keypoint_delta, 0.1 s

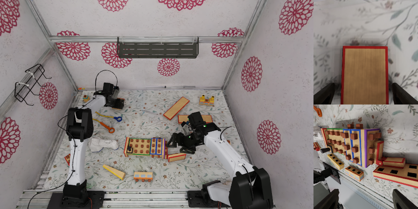R 83 754 337, -60 80 4, 80 60 -5, 83. L -297 874 719, 10 86 49, 98 0 -20, 87. Camera 890, -1 77 63, 100 1 0

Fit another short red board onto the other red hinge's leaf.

R500500500504503500496497500 L500500500461500508539500492
